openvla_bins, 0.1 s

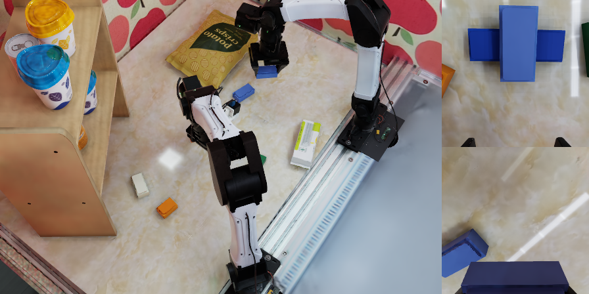R 138 -231 1427, -1 54 84, 100 -8 6, 63. L -20 -1 1285, 16 42 89, 74 55 -39, 62. Camera 1170, 1 -53 -85

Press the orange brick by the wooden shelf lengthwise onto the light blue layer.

125 136 124 128 125 122 138 120 136 125 126 126 129 173
